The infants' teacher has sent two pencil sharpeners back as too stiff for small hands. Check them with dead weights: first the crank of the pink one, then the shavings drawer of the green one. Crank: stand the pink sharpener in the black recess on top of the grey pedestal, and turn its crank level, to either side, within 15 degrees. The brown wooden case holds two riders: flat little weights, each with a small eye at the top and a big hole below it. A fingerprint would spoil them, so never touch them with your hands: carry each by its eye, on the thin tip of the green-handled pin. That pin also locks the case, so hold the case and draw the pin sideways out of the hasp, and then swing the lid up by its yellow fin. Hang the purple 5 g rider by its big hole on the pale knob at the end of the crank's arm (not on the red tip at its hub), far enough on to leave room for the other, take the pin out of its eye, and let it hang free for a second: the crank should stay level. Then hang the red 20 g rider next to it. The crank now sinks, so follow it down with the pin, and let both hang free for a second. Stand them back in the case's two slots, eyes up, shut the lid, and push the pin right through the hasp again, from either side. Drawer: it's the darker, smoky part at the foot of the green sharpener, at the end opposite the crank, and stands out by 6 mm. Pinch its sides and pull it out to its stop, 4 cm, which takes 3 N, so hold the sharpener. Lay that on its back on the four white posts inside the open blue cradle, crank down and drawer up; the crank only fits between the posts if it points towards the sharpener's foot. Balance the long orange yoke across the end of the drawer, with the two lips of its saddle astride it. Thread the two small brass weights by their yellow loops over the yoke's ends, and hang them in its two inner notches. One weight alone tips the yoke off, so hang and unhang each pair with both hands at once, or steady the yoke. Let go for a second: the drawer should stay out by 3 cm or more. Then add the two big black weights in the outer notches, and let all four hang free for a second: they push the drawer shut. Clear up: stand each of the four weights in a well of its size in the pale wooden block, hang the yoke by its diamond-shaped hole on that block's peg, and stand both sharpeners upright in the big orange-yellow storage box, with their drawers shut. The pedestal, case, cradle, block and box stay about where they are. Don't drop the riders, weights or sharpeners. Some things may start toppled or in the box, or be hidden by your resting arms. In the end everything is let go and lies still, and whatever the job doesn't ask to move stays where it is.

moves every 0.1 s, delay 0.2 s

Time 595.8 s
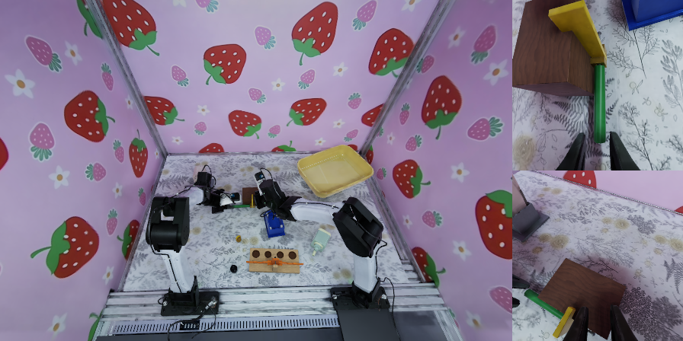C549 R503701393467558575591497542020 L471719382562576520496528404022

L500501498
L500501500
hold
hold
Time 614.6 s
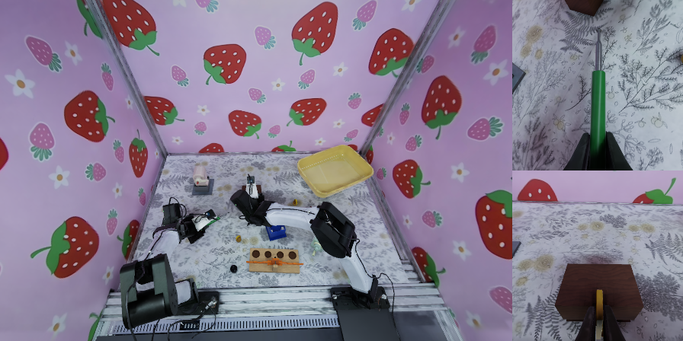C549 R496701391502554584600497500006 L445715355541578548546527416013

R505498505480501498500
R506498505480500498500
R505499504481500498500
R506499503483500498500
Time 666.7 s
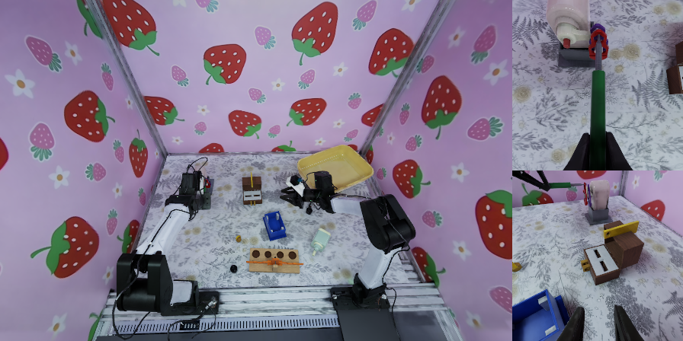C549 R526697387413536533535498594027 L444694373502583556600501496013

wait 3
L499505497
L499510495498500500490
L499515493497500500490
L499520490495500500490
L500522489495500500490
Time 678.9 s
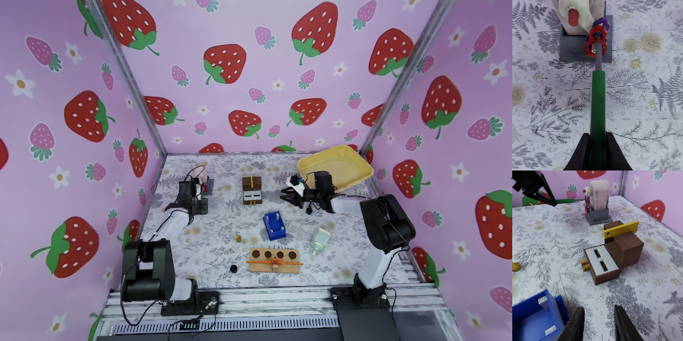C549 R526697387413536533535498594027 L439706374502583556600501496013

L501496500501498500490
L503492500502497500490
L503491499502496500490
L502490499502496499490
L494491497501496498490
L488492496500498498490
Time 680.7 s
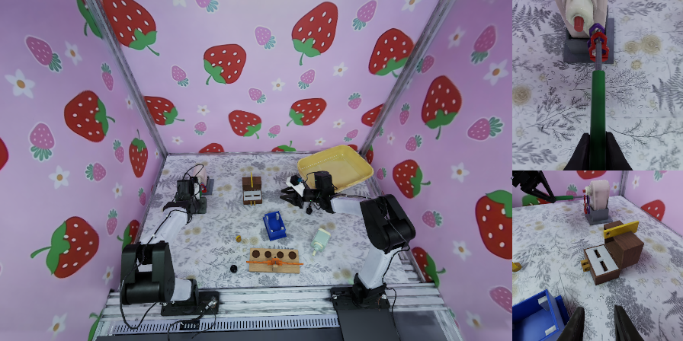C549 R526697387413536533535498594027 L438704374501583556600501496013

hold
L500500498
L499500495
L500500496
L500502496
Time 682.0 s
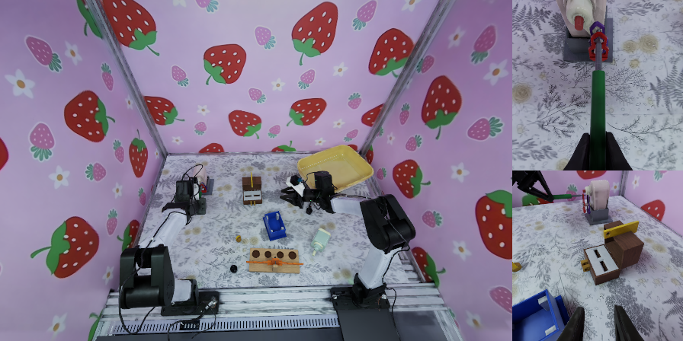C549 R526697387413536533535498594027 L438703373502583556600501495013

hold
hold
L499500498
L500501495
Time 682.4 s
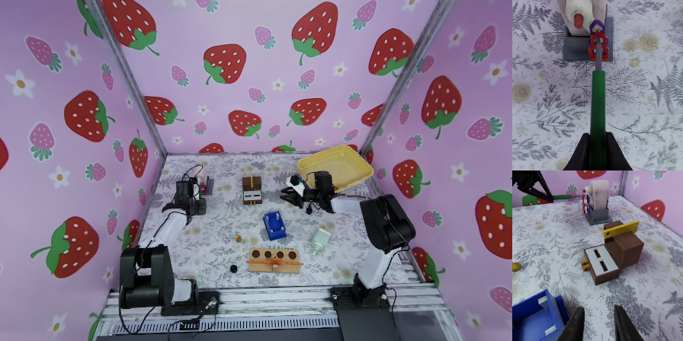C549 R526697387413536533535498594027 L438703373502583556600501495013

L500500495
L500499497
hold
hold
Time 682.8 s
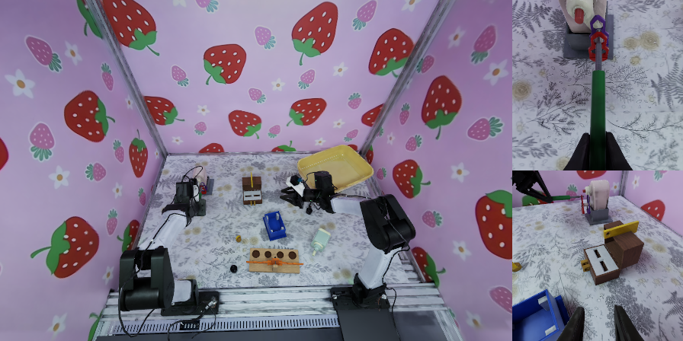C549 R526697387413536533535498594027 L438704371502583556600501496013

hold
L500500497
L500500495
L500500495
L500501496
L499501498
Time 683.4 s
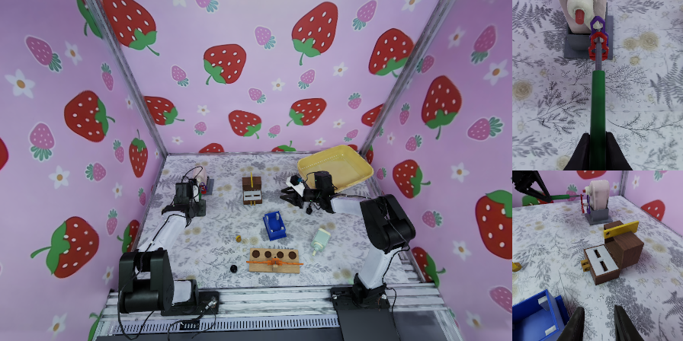C549 R526697387413536533535498594027 L438703371502582557600501496013

L499502498
L500502498
L501502498
L501502498
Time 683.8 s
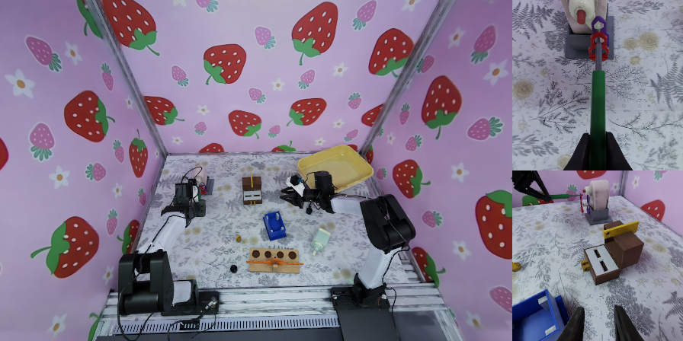C549 R526697387413536533535498594027 L437703371502582557600501496013

L501502498
L501502498
L501502498
hold
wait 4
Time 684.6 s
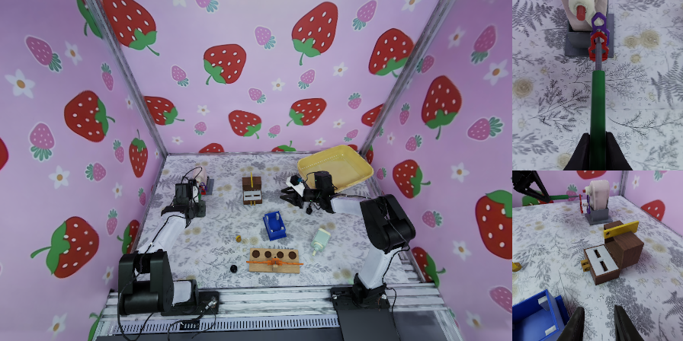C549 R526697387413536533535498594027 L437704370502583556600501496013

L500499499
L500498497
L504493493500502500490
L508488488501503501490
L512472488503502501490
L515459489504502500490
L523453489
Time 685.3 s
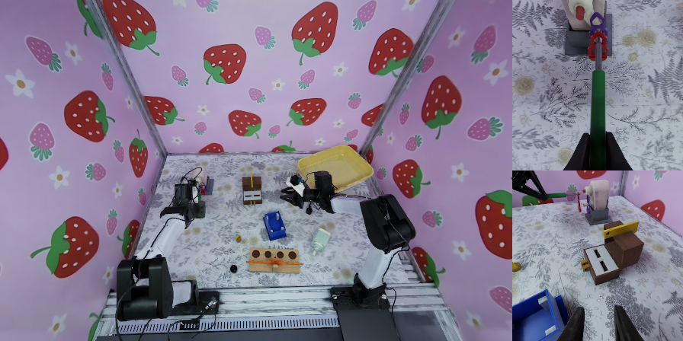C549 R526697387413536533535498594027 L439701368502582557600501494013

L530448491502497500490
L546461493499495500490
L554475495495493501490
L561488496494491501490
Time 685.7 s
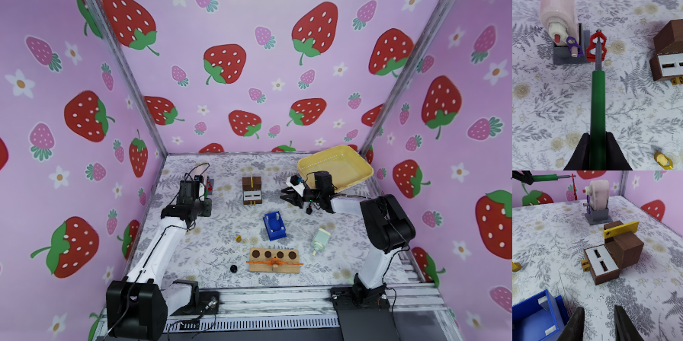C549 R526697387413536533535498594027 L450687365507579560599501488013

L563494498495488502490
L563501499498487502490
L563504501501486502490
L559515505503485501490
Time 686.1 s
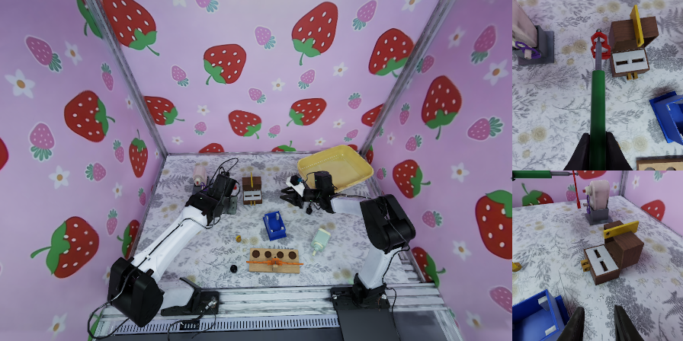C549 R526697387413536533535498594027 L475683362509583555599500484013

L557522508504486500490
L545530513505487500490
L539532519506488499490
L520534525506489499490
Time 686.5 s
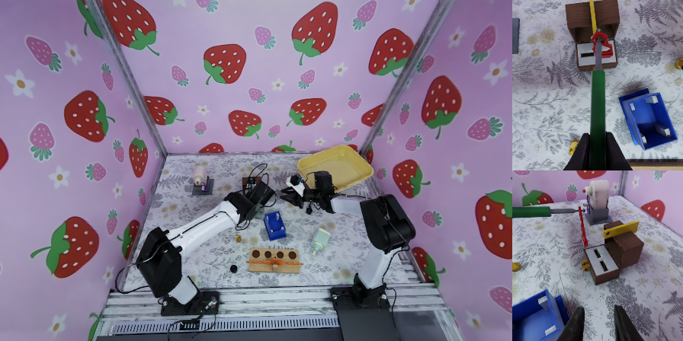C549 R526697387413536533535498594027 L497691360505585552599502488013

L505534528505489500490
L498519528506491499490
L495509526507493499490
L495502520506495500490
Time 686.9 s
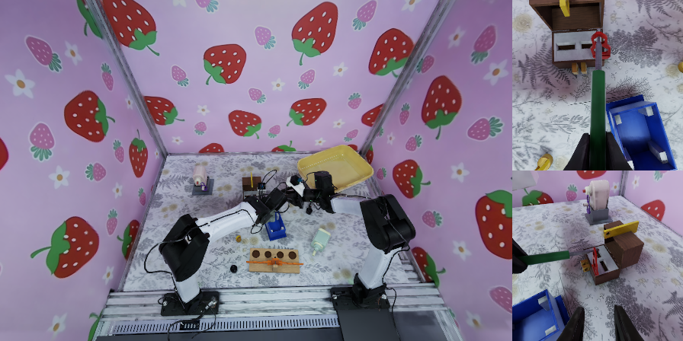C549 R526697387413536533535498594027 L505703363502585552600502494013

L496501515505496501490
L495503511504497502490
L494504509503497503490
L494504508502497503490
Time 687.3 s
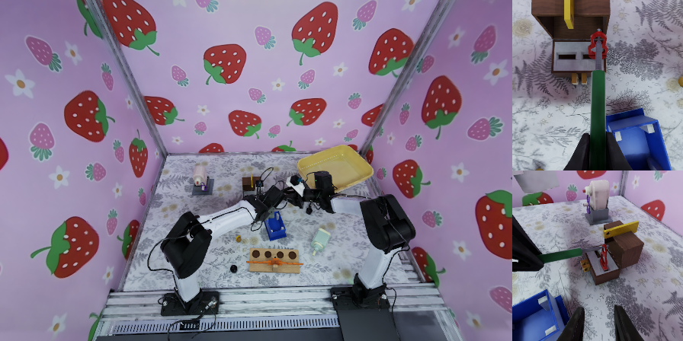C549 R526697387413536533535498594027 L505703367503583555600498497013

L493505507502497504490
L494505506502497504490
L495504505502498504490
L496503504501498503490
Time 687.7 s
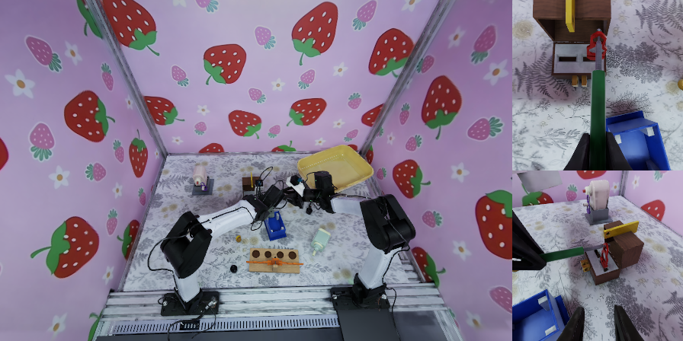C549 R526697387413536533535498594027 L505703368503583556600498498013

L497500503
L499499502
L500498501
L501498500
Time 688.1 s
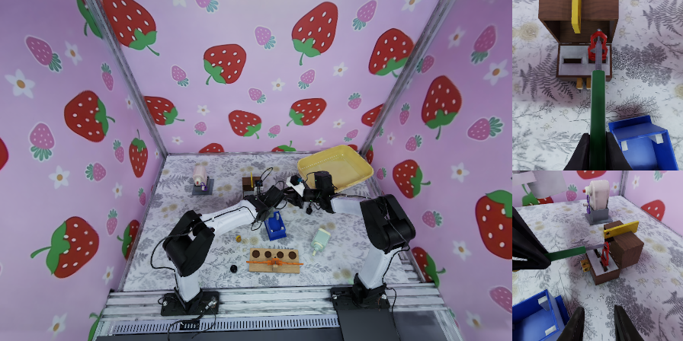C549 R526697387413536533535498594027 L503705369499582557600501499013

L502498500
L502499500
L502499500
L501498500
L501498500
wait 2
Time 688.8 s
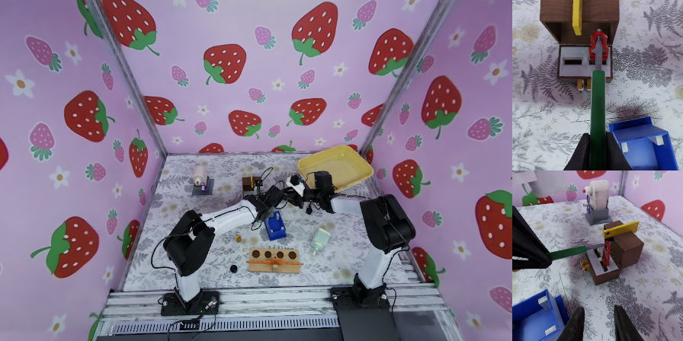C549 R526697387413536533535498594027 L503704370499582557600502500013

hold
hold
hold
hold
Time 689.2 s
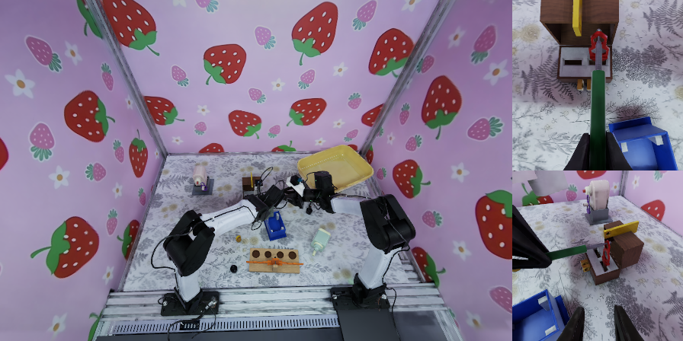C549 R526697387413536533535498594027 L503704370499582557600502500013

L500503499
L499507498
L498513497
L498519497
L497526496
L499529498
L501526499
L502521501
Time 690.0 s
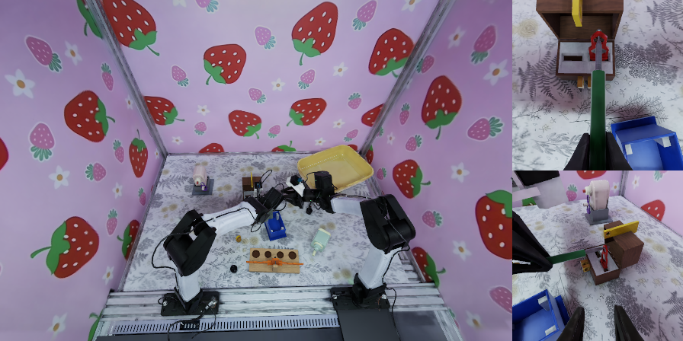C549 R526697387413536533535498594027 L503708369499582557600502500013

L502513501
L501509500
L499508498
L498508497
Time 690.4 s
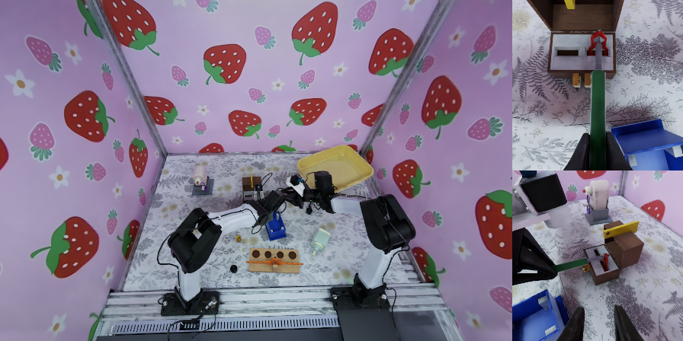C549 R526697387413536533535498594027 L504712370499582557600502500013

L498507497
L499504499
L500503499
L499502499
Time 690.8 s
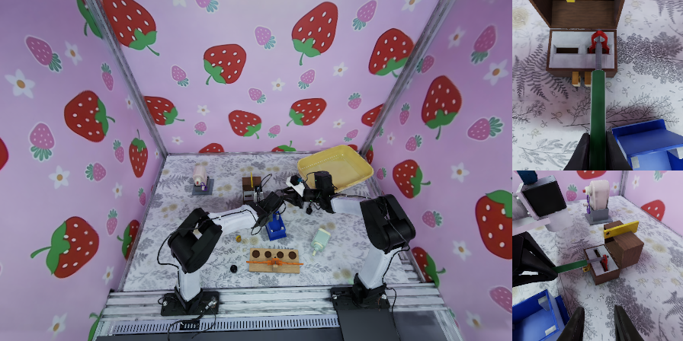C549 R526697387413536533535498594027 L503714369499582557600501500013

L499502499
hold
hold
hold
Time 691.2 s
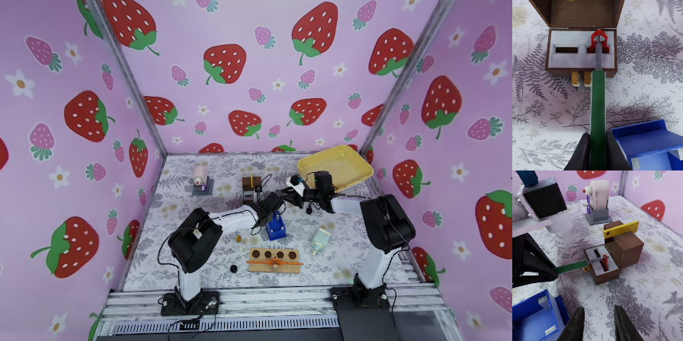C549 R526697387413536533535498594027 L503714369499582557600501500013

hold
L501501497
L501501495
L501501495
L500500497
L501499498
L501499498
L501499498
L501499498
L501499498
L500499498
hold
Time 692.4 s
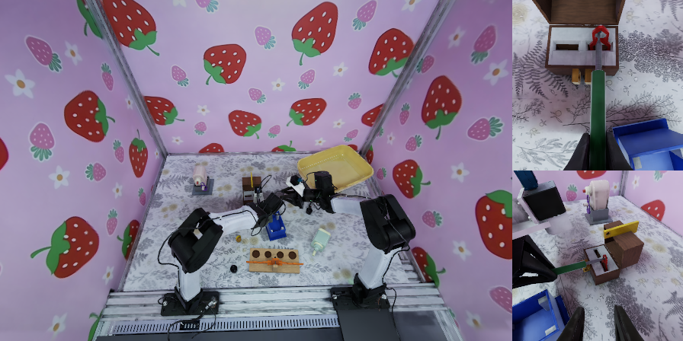C549 R526697387413536533535498594027 L503715369499582557600501500013

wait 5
L500498499
L501498497
L501498497
L500497499
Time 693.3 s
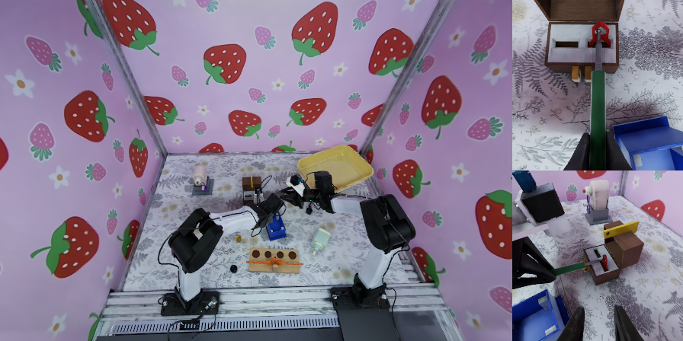C549 R526697387413536533535498594027 L503715368499583556600502500013

L499496501
L499496502
L499496502
L500496502
L499496502
L500496501
L500496501
L500497501
hold
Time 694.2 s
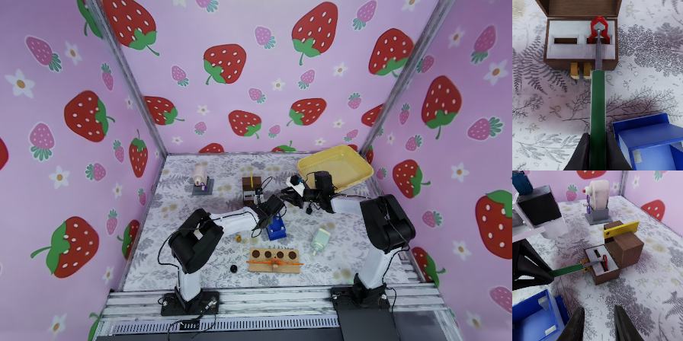C549 R526697387413536533535498594027 L503715367499583556600502500013

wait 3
L501500498
L501500496
L500500497
L500501497
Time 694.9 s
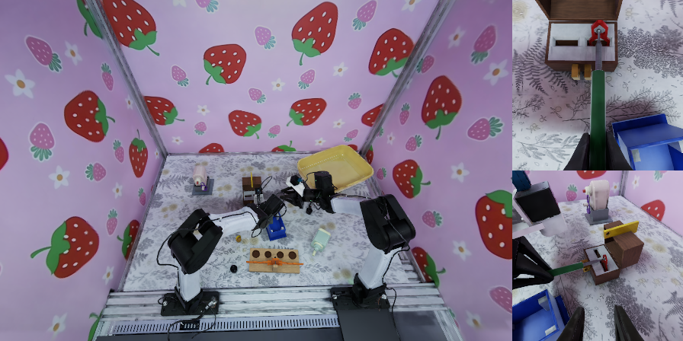C549 R526697387413536533535498594027 L503715367499582557600502500013

L501501498
L501501498
L501501498
hold
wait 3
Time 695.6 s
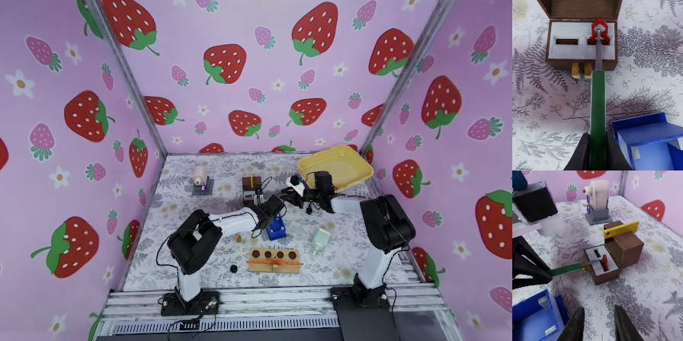C549 R526697387413536533535498594027 L503715367499582557600501500013

hold
L499500498
L498500496
L495498492
L493495489
L480491491500499499490
L469489495500498498490
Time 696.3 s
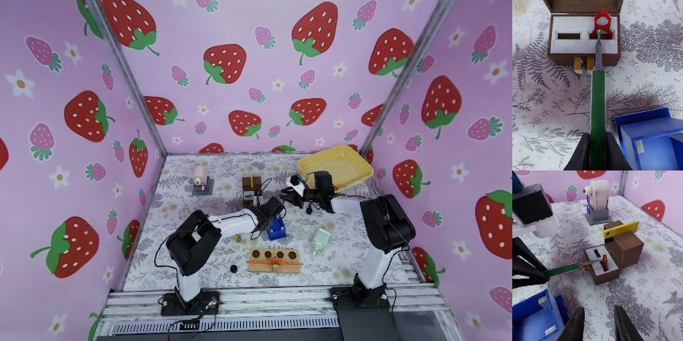C549 R526697387413536533535498594027 L502715364499582556600502500013

L453489498
L442490501
L436491504499503500490
L435491507499507499490
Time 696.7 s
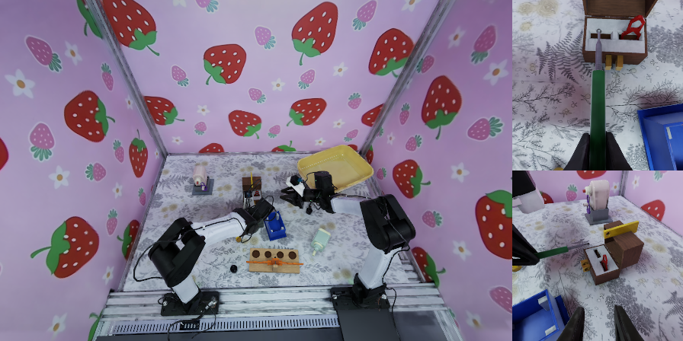C549 R526697387413536533535498594027 L490711362497582557600501504013

L435491509500509499490
L435492510500511499490
L441492511500513499490
L445493513500514499490
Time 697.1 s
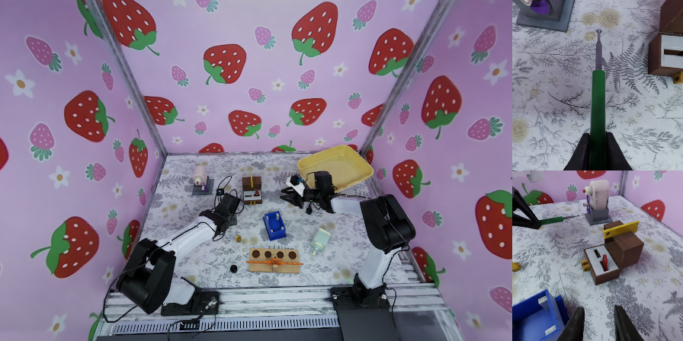C549 R526697387413536533535498594027 L463708363493582557600501509013

L457497519500515499490
L466501524500515498490
L486501524501516498490
L499497524503515498490
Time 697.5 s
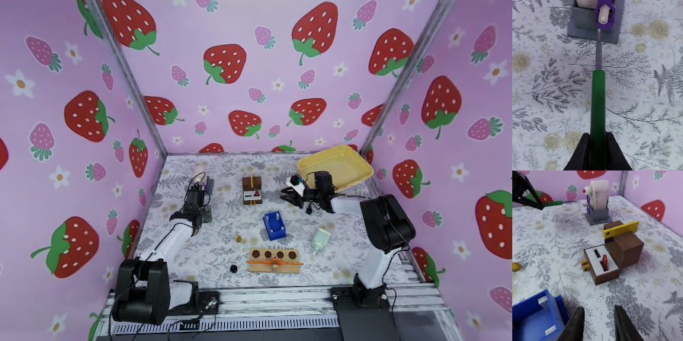C549 R526697387413536533535498594027 L440707364493584554600502509013

L507491522506513498490
L508488520507510498490
L507490518506507497490
L505491517506506497490
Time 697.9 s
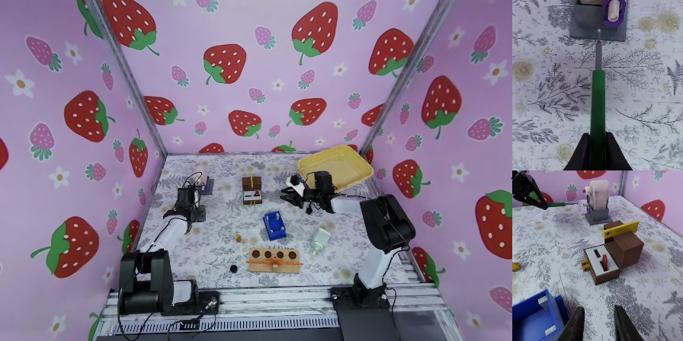C549 R526697387413536533535498594027 L436709366497585553600503501013

L505491517505505497490
L504491516505505497490
L504492513504504498490
L503495508503502499490
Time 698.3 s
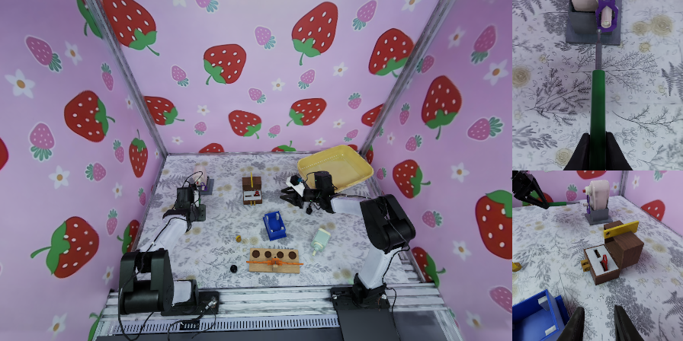C549 R526697387413536533535498594027 L437708368500584554600502498013

L502499504
hold
hold
hold
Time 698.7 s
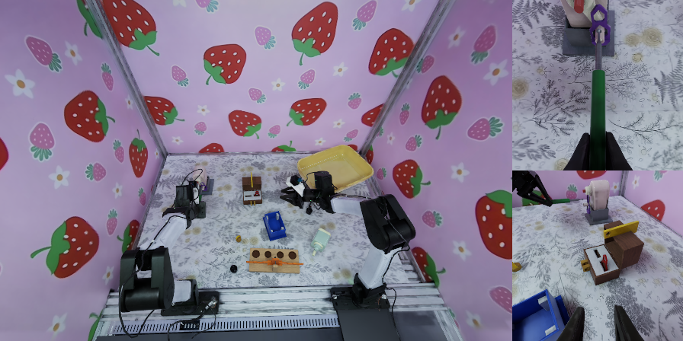C549 R526697387413536533535498594027 L437707371502582557600501495013

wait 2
L504499507500497500490
L507498513500494500490
L506498512500494500490
L501499506500494500490
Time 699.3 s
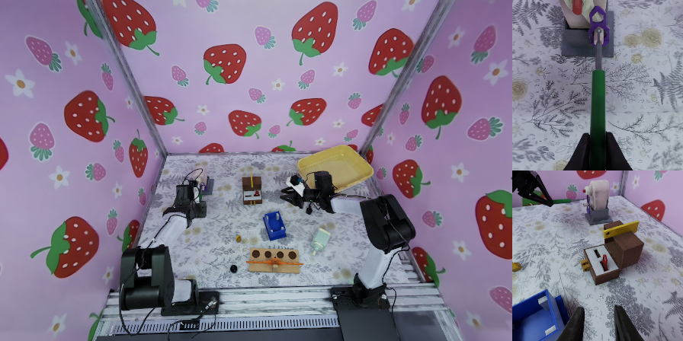C549 R526697387413536533535498594027 L438707372502582557600500495013

L496500500500495501490
L495501499500496501490
L496501499500496501490
L497501499
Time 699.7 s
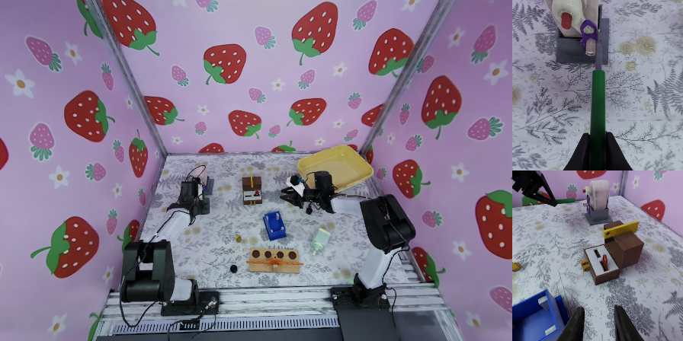C549 R526697387413536533535498594027 L440706375502582557600500497013

L498501499
L499501499
L500501499
L501502498
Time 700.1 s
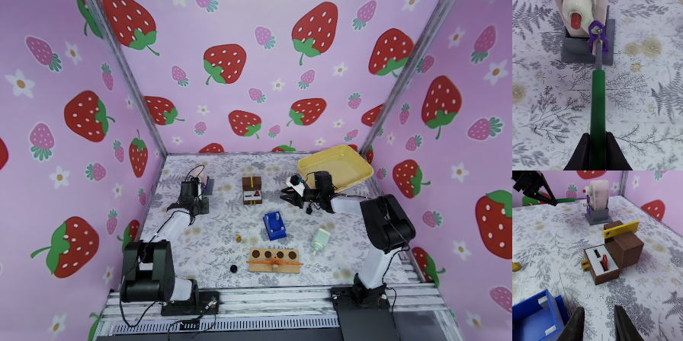C549 R526697387413536533535498594027 L439706375499582558600501500013

L501502498
L501502498
L501502498
L500502498
L501502498
L503502501499499500490
L505501504499496500490
L504501504499496500490
L500500504500497500490
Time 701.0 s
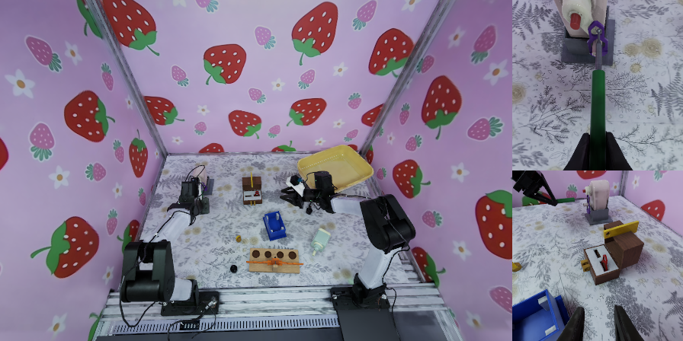C549 R526697387413536533535498594027 L440706375499582558600501501013

L497497504
L497496504
L498496504
L498496504
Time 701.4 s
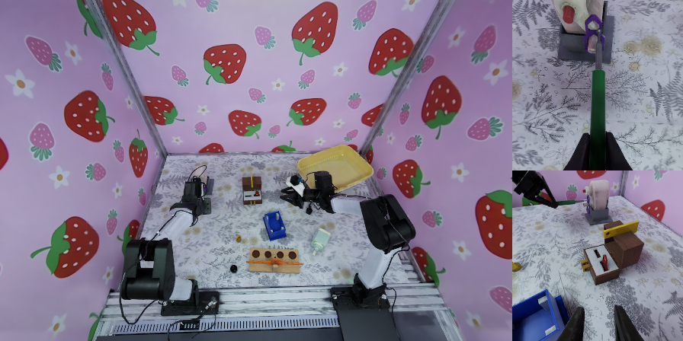C549 R526697387413536533535498594027 L441707375498582557600501502013

L498496504
L499496504
L500497504
L500499502
hold
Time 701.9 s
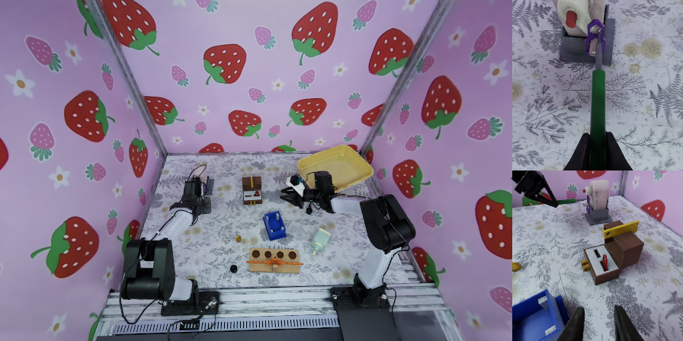C549 R526697387413536533535498594027 L441706375498582557600501503013

hold
hold
L500502501
L500503502
L500503502
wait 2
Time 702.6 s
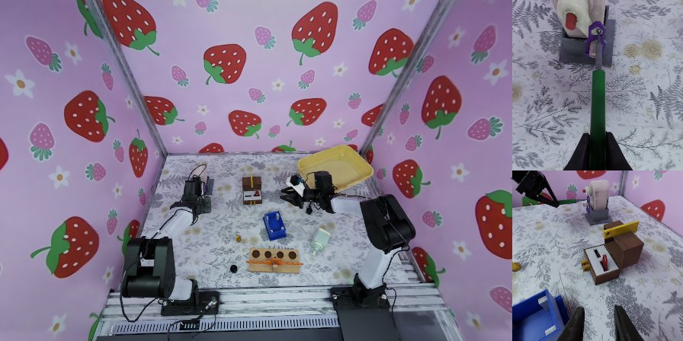C549 R526697387413536533535498594027 L441707376497582557600501503013

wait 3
L499500502
L499500503
L499500503
L499499503
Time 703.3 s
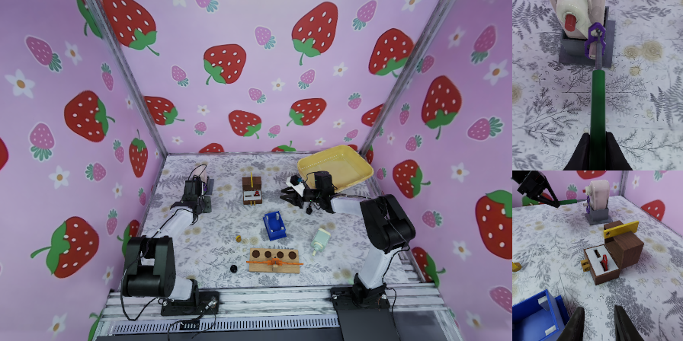C549 R526697387413536533535498594027 L441707376497582557600501503013

L499498502
L499499501
hold
hold
